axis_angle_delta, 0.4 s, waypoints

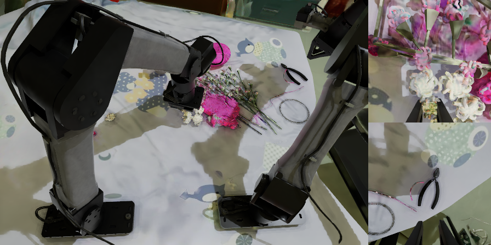R 427 -431 119, 26 10 -96, 73 -68 12, 23. L 308 -35 17, 20 -6 -98, -30 -95 0, 18. Camera -80 -2 562, 52 -4 -85, -5 -100 2

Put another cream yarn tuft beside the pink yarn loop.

right gripper: 2.2
left position: -0.9 2.3 5.4; rotation: 0.25 0.52 0.81 1.2; gripper: 1.4
